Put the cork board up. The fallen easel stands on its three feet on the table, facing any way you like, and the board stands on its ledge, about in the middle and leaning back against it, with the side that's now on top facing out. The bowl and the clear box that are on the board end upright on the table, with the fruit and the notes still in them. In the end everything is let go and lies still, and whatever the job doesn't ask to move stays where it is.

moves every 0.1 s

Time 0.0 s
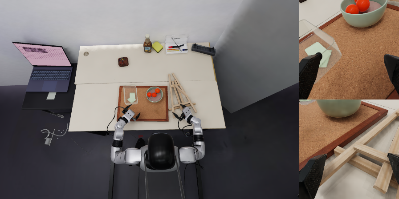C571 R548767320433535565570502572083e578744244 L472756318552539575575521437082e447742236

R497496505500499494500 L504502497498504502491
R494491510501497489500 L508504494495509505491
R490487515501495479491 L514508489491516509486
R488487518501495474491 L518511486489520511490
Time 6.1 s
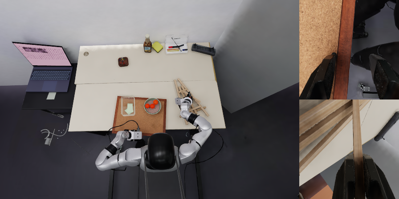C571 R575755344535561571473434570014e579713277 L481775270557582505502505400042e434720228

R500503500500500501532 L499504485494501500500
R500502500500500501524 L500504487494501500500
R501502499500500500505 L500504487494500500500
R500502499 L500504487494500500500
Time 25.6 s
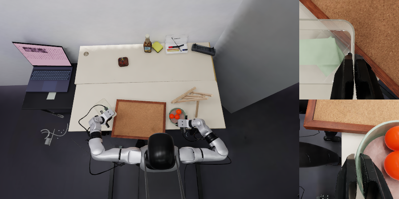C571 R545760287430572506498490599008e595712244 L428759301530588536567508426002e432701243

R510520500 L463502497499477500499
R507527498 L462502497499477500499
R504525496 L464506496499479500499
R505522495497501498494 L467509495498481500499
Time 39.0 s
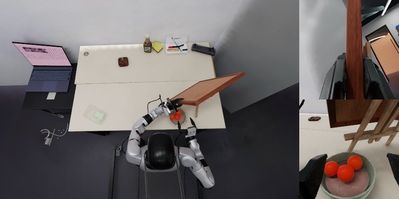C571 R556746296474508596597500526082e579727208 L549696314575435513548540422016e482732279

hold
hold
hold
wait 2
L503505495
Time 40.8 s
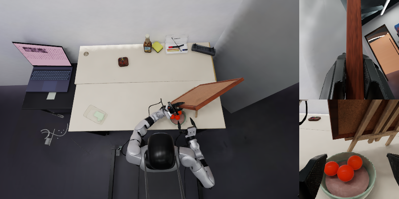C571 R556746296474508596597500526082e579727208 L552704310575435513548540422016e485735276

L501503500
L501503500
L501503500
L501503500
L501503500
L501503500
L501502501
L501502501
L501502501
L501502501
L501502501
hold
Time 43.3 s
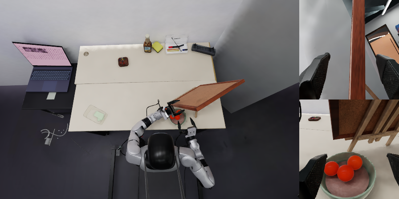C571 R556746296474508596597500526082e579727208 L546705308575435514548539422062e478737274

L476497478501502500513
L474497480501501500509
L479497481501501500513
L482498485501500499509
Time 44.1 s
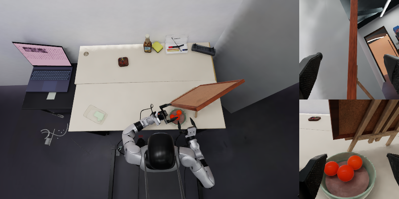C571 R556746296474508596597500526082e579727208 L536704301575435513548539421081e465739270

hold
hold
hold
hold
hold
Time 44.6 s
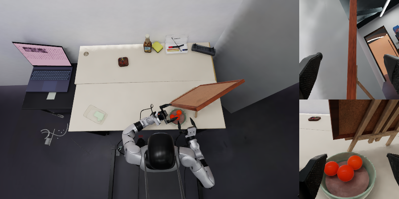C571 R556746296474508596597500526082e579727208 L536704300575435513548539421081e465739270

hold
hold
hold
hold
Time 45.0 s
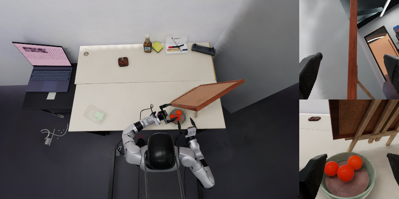C571 R556746296474508596597500526082e579727208 L536704301575435513548539421081e465739270

hold
hold
hold
hold
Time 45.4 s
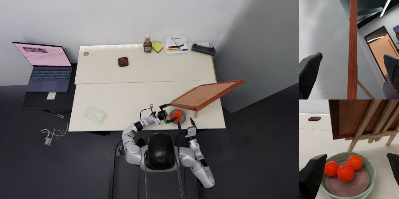C571 R556746296474508596597500526082e579727208 L536704301575435513548539421081e465739270

done
